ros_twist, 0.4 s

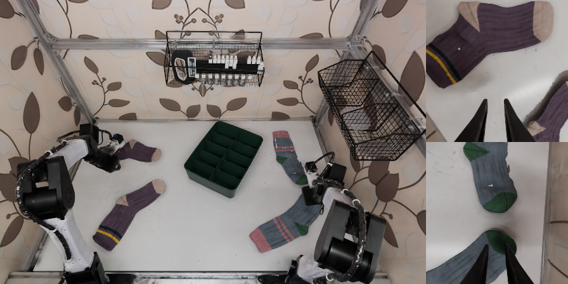R 307 -424 53, 50 -8 -86, 11 -98 15, 26. L 426 355 64, 30 -15 -94, -42 -91 1, 28. Camera -139 -60 892, 64 1 -77, 1 -100 -1

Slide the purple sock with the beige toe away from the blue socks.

right_twist: {linear: {x: 0.030, y: 0.121, z: 0.052}, angular: {x: 0.15, y: -0.03, z: -0.15}}
right_gripper: {position: 0.029}
left_twist: {linear: {x: -0.082, y: -0.104, z: -0.003}, angular: {x: 0.01, y: 0.04, z: -0.47}}
left_gripper: {position: 0.029}
